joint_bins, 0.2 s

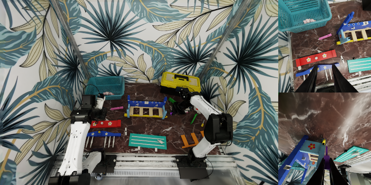R joints 5 98 76 -64 -21 84, 312 -211 119, 1 37 -93, -98 -19 -8, 12. L joints 3 57 64 -63 8 11, 251 294 237, 55 -11 -83, -18 -98 1, 38. Camera -114 68 893, 63 -1 -78, 0 -100 2

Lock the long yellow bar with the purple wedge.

121 134 120 141 106 135 0 128 128 128 128 128 128 103
